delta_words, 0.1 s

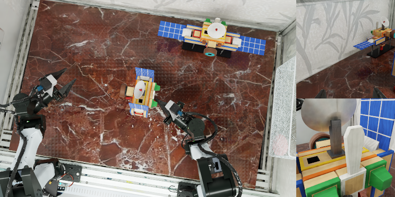R 38 1199 200, -78 1 63, 63 0 78, 0. L -289 1112 280, 74 1 67, 67 6 -74, 46. Camera 1361, 0 98 17, 100 0 0

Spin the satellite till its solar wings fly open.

R up 5 away 7 tipaway 1 cw 1 L open 1
